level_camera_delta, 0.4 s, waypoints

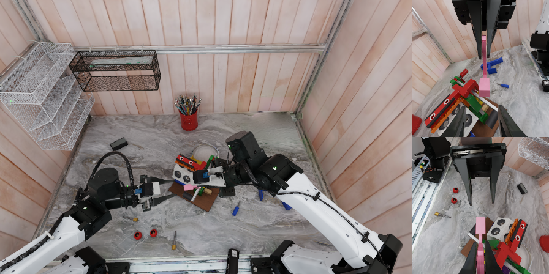R -16 586 302, -79 61 9, -14 -32 93, 7. L -109 621 303, 95 18 26, 18 37 -91, 37. Camera 858, 0 77 63, 100 1 0

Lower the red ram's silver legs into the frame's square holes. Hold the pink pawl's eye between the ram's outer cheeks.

R501498499503497500493 L501499494497503498501
